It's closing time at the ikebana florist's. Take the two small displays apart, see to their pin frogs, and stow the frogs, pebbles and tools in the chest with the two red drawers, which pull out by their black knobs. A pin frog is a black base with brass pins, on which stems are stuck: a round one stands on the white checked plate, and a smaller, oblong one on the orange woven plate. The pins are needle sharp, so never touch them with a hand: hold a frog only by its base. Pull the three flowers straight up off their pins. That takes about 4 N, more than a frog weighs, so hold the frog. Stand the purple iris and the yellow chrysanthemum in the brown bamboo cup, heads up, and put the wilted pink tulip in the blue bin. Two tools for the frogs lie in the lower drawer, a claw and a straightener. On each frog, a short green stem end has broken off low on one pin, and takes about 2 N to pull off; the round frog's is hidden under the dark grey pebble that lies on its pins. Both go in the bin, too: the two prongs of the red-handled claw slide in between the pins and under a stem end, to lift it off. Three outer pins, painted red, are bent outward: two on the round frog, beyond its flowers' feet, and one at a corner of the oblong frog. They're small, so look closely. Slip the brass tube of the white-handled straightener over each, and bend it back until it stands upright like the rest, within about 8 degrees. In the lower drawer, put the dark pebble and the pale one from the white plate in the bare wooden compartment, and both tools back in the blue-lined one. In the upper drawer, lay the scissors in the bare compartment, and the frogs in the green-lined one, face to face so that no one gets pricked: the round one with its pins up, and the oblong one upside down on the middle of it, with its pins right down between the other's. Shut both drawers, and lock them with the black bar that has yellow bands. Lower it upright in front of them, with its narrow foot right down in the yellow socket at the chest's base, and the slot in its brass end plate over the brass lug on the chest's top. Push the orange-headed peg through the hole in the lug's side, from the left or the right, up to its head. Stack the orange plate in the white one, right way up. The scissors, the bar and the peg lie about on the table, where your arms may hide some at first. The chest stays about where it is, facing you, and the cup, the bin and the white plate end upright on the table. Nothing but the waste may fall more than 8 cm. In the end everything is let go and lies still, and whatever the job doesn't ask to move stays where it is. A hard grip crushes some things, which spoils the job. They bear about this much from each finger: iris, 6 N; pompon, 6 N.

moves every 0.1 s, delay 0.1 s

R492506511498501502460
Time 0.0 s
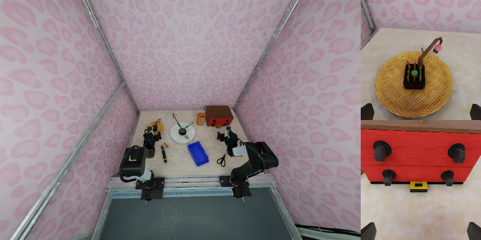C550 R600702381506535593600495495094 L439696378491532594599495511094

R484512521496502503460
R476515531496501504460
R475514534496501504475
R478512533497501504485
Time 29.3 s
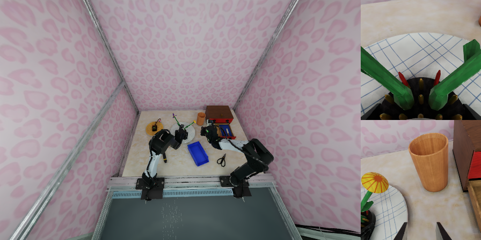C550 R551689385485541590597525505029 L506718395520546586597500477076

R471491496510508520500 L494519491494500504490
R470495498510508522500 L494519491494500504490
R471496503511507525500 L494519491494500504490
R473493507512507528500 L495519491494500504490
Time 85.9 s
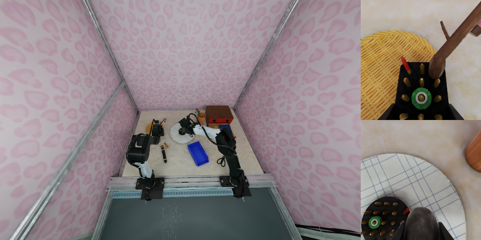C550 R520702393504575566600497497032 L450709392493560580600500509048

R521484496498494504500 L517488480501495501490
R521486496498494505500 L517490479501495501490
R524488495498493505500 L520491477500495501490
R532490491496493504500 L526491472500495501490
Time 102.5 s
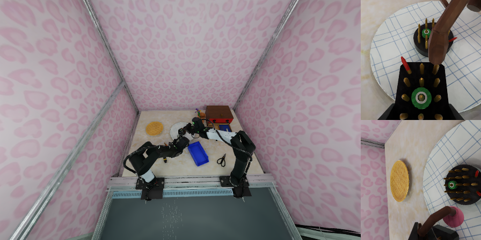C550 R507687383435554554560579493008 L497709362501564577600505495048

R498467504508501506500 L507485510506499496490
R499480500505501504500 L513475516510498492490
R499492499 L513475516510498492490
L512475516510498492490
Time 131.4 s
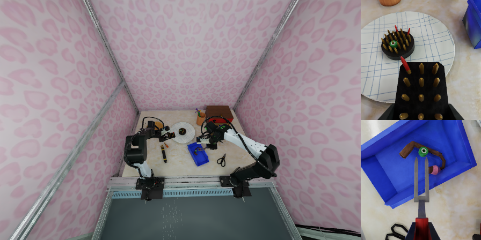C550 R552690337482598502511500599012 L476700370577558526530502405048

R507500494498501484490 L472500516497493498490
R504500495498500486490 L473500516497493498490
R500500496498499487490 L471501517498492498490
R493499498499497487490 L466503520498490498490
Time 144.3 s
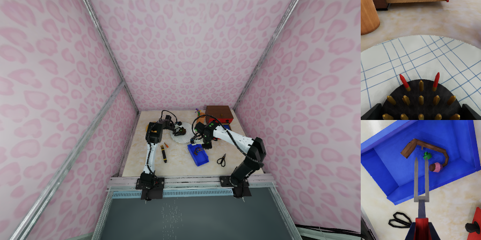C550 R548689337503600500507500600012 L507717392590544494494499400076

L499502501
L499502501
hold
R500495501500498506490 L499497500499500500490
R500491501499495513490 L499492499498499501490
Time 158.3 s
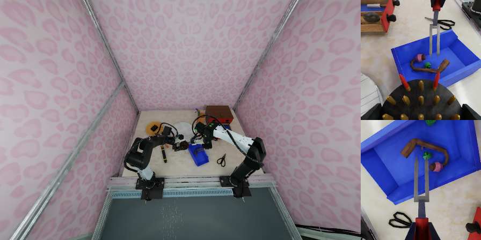C550 R548690337503600499508500600012 L510697345590544494494499400076

hold
R502495504502506503490
R504491508505512504490
R508484513508518508490
R511477518511522511490
R518476524513524513490
R522481527513524513490
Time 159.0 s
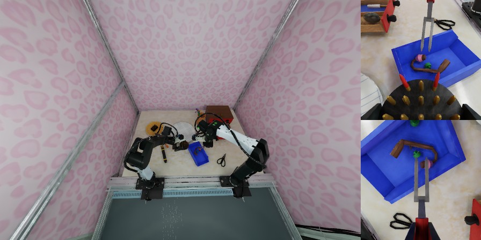C550 R550685340498600506521495598012 L510697346590544494494499400076

R527491530512524512490
R529497533511523511490
R521499527509517510490
R520498528510517510490
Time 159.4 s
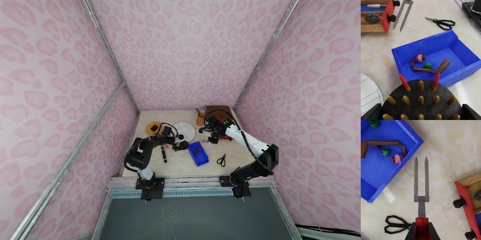C550 R561682349492598517544488589012 L510697346590544494494499400076

R521497529511517512490
R519496526510516511490
R521495529512517511490
R521495531513517512490
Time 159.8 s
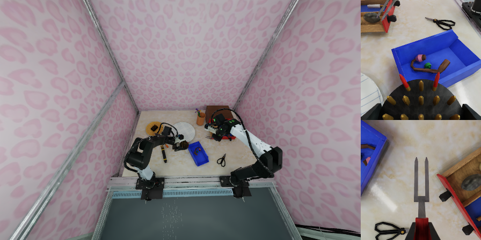C550 R569683356490597524559486580012 L510697346590544494494499400076

R518496527511515511490
R522495530512517511490
R522495533514518512490
R520495529513516511490
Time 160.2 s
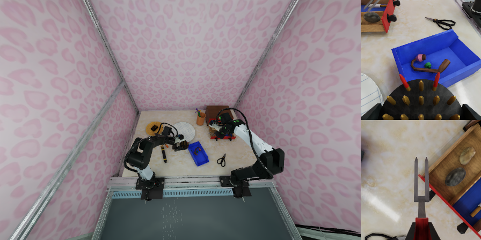C550 R577684362489594532572485568012 L510697346590544494494499400076

R523495531514517511490
R524493534515518511490
R522493531514516510490
R524495533514517510490
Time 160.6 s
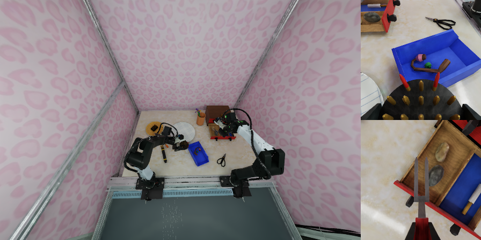C550 R586685369489591541583486553012 L510697346590544494494499400076

R526497534514518511490
R523499530512516510490
R526502532512517509490
R527503534513518510490
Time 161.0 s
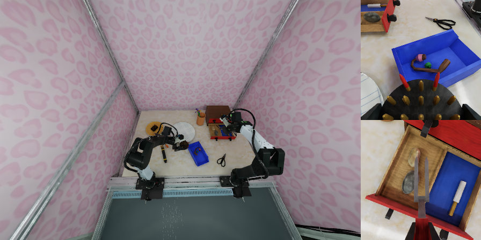C550 R595685376492587549592488538012 L510697346590544494494499400076

R524502530512516509490
R522504528514517509490
R518503528516518509490
R515507525516518509490
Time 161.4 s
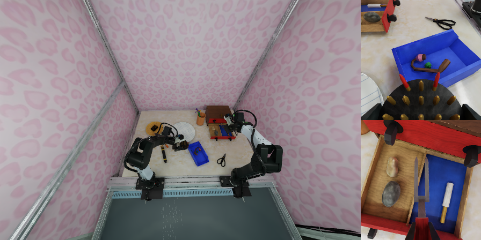C550 R602689381495584554597492522012 L510697346590544494494499400076

R515508523515518509490
R513506520514516507490
R513503519513514505490
R512504518513511503490
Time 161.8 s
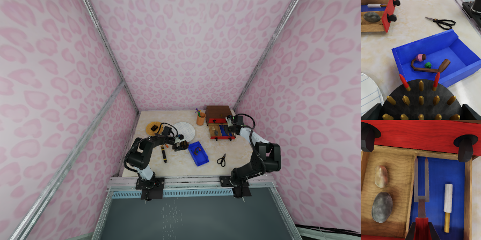C550 R604695384497581559600498508012 L510697346590544494494499400076

R511506518512508502490
R510510516511506501490
R509512516510505501490
R508512514510504501490
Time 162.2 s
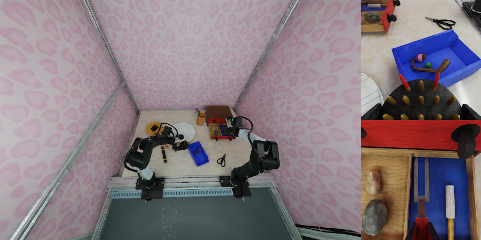C550 R605701385499579561600500503012 L510697346590544494494499400076

R508511512509503501490
R507508511509503500490
R507502512509503500490
R506500511508503500490
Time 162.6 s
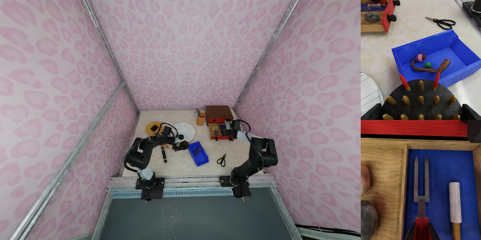C550 R605708385499579561600500502012 L510697346590544494494499400076

R506499509507503500490
R505501507506503500490
R505503505506503501490
R505503505505503501490
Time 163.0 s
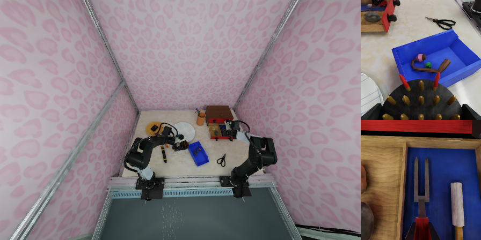C550 R606710386499579562600500502012 L510697346590544494494499400076

R505503505505503501490
R505503504504503501490
R505503503504503501490
R504502502504503501490
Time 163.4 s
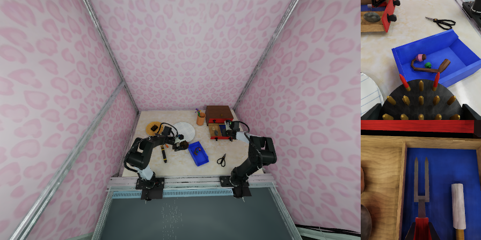C550 R606710386499578563600500502012 L510697346590544494494499400076

R505502502503503501490
R505502502503503501490
R504502502503503501490
R504502501503502501490
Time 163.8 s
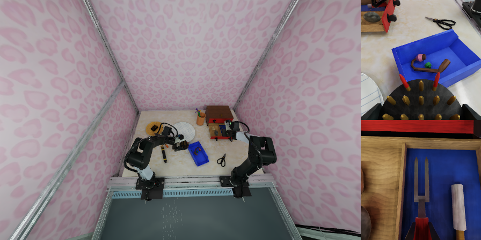C550 R606711386499577564600500501012 L510697346590544494494499400076

R503501501
R503500501
hold
hold
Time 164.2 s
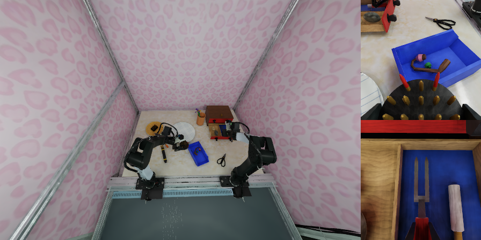C550 R607711387500576565600500499012 L510697346590544494494499400076

hold
hold
R500499500500500499515
R500499500500500499515
R500499500500500500512
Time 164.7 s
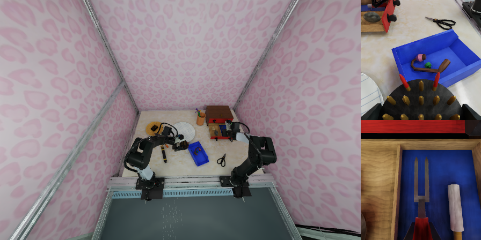C550 R607711387500576565600501499020 L510697346590544494494499400076

hold
R499496496498499500500
R498493492497499500500
R498489488495499500500
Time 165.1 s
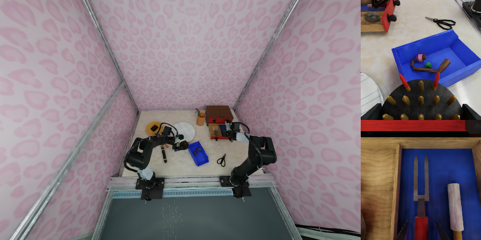C550 R607712386500577564600501499026 L510697346590544494494499400076

R499482487495499500500
R503476488493499500500
R506472490491498500500
R513471498491498499500
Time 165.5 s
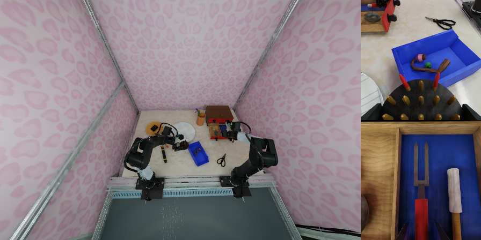C550 R607710382500582558600501499026 L510697346590544494494499400076

R515474501491498499500
R514480502492498500500
R507490499493497501500
R504501498493497501500
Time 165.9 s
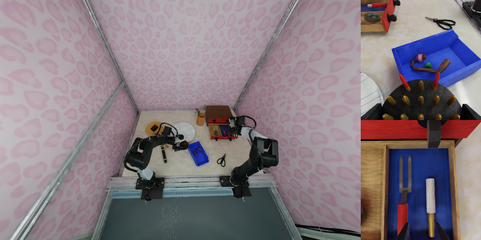C550 R614702384502584553600499497026 L510697346590544494494499400076

R502504499494497502500
R503502503496498501500
R504499506498498501500
R503497506498498501500
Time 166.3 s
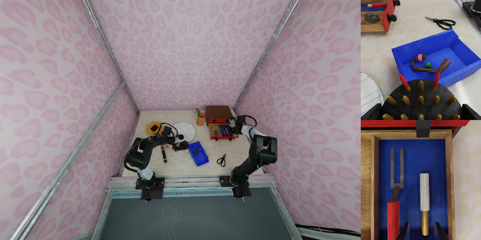C550 R616705383502588548600499497026 L510697346590544494494499400076

R504497507
R504497507499499501500
R501497505
R499495504
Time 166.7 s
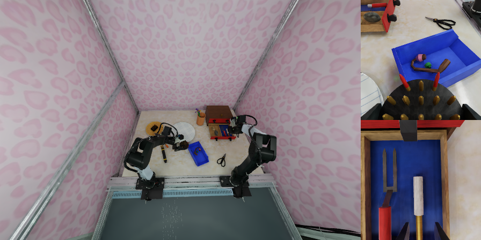C550 R618706385503589546600499496026 L510697346590544494494499400076

R498494503
R498493503
R498493503
R498493503
R498494503
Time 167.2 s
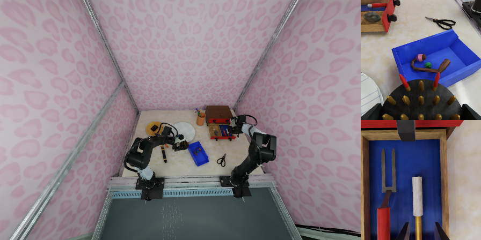C550 R618706385502589546600499496026 L510697346590544494494499400076

R498497502
hold
hold
hold
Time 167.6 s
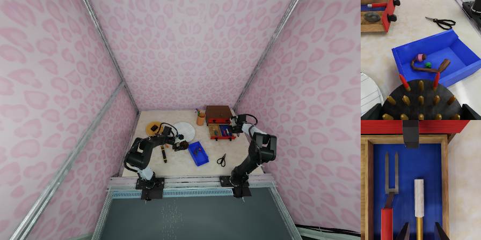C550 R618705386501589546600500498026 L510697346590544494494499400076

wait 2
R499507506501499499500
R498513510502499499500
R498515512503499499500
R498514511503499499500
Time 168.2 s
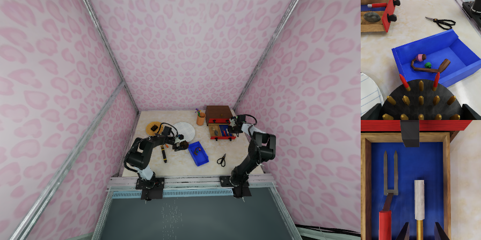C550 R618707386501589545600500498026 L510697346590544494494499400076

R498513508503499499500
R497514506
R496514503
R495514501500499500500
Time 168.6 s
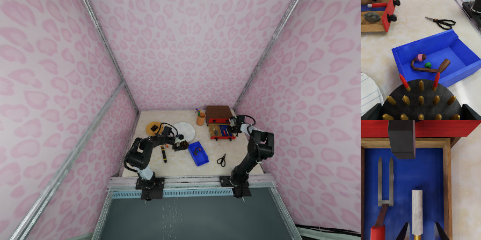C550 R618710389501588547600500498026 L510697346590544494494499400076

R495514500
R495515500499499500500
R494514499
R494511498
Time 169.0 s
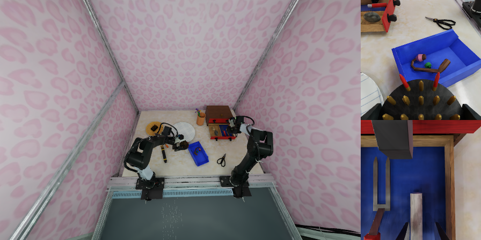C550 R618713390501589546600500498026 L510697346590544494494499400076

R494508498
R495506499
R495506498
R494506498
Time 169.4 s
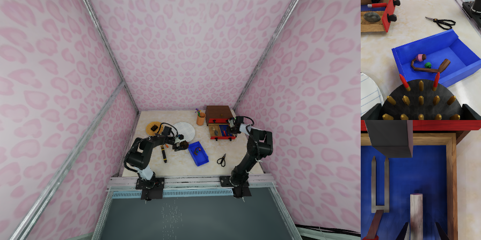C550 R618714390501589546600500498026 L510697346590544494494499400076

R494507498
R495505498
R498503499
R501501500499500500480
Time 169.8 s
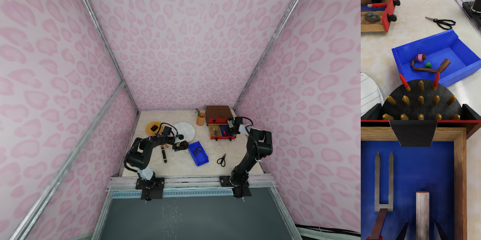C550 R617715389500589546600500499026 L510697346590544494494499400076

R501500500499500500480
R501500500499500500491
R501500500499500500494
R501500500499500500494
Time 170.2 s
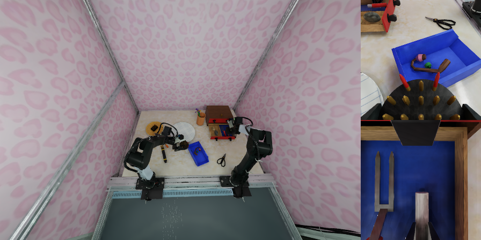C550 R617715389500589546600500499012 L510697346590544494494499400076

R501500500499500500494
hold
hold
hold
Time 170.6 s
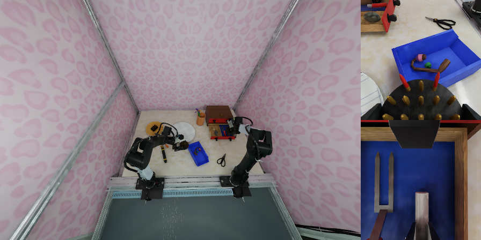C550 R617715389500589546600500499012 L510697346590544494494499400076

hold
hold
R499496494498500500490
R498493489495500501490
R500479488496502501490
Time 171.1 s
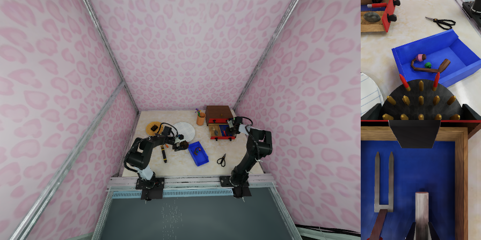C550 R617715389500589545600500500012 L510697346590544494494499400076

R502466489497504501490
R501457489500510500490
R500449491503516498490
R494451484504523498490
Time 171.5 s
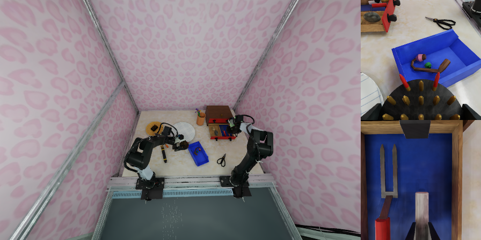C550 R617709386501592540600501496012 L510697346590544494494499400076

R488456479503526498490
R483461474503529498490
R484465469503531498490
R485474467502533498490
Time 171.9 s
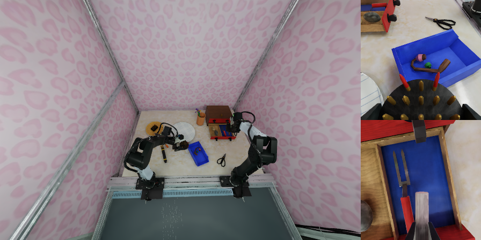C550 R611697382510590541597500476012 L510697346590544494494499400076

R487482465502534499490
R489490465502534499490
R489494464502535499490
R489496465503535498490
